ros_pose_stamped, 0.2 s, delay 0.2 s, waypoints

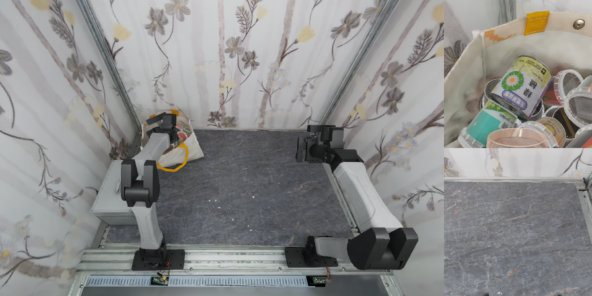R 341 -310 233, 74 -2 -67, -2 -100 1, 74. L 502 343 144, 61 48 -63, 61 -79 -1, 74. Camera -147 72 882, 64 -3 -77, -2 -100 2
right_pose: {position: {x: 0.3410, y: -0.3102, z: 0.2327}, orientation: {x: 0.914, y: -0.006, z: 0.406, w: 0.009}}
right_gripper: {position: 0.0740}
left_pose: {position: {x: 0.5023, y: 0.3430, z: 0.1443}, orientation: {x: -0.854, y: -0.291, z: -0.407, w: 0.144}}
left_gripper: {position: 0.0740}

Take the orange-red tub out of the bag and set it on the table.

right_pose: {position: {x: 0.3409, y: -0.3102, z: 0.2325}, orientation: {x: 0.914, y: -0.006, z: 0.406, w: 0.009}}
left_pose: {position: {x: 0.5023, y: 0.3411, z: 0.1415}, orientation: {x: -0.863, y: -0.280, z: -0.396, w: 0.142}}
left_gripper: {position: 0.0526}
